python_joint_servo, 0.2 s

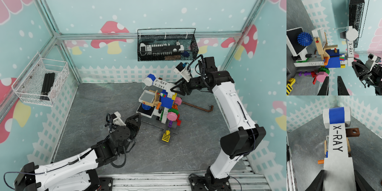R joints 9 101 113 -65 -43 -30, 393 -122 333, 32 74 -59, 84 -51 -18, 49. L joints -60 56 37 10 -36 -87, 255 67 275, 91 -39 -15, 8 -20 98, 17. Camera -121 48 892, 63 -1 -77, -1 -100 0
right.servo_j([0.163, 1.766, 1.969, -1.131, -0.748, -0.520])
right.gripper.move(0.049)
left.servo_j([-1.047, 0.986, 0.644, 0.168, -0.627, -1.519])
left.gripper.move(0.017)

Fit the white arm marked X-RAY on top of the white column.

right.servo_j([0.149, 1.772, 1.967, -1.125, -0.742, -0.488])
right.gripper.move(0.035)
